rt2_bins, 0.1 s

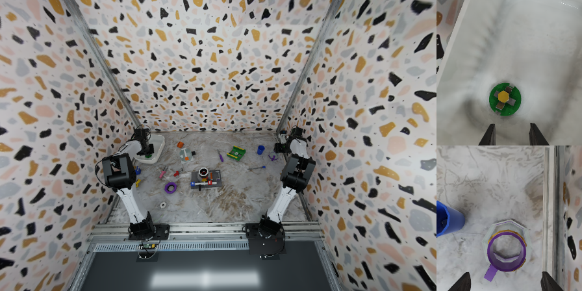R 470 -490 114, 48 2 -88, 3 -100 0, 65. L 483 436 79, 41 25 -88, 27 -95 -14, 33. Camera -138 -48 898, 64 -2 -77, -1 -100 1

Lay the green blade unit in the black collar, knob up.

0 128 128 128 128 128 128 79 128 128 128 127 128 127 171
